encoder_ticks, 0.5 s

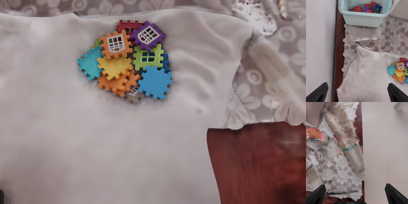R joints -12 76 98 -85 -7 -11, 270 -438 310, 45 2 -89, 1 -100 -2, 95. L joints -16 78 98 -83 -8 -15, 278 345 311, 47 2 -88, 1 -100 -2, 95. Camera -118 13 711, 36 4 -93, -11 -99 -9
1909,2917,3159,1080,1969,1918,95,1868,2933,3158,1100,1953,1881,95

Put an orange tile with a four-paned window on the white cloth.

1909,2917,3159,1080,1969,1918,95,1797,2957,3141,1101,1978,1983,90
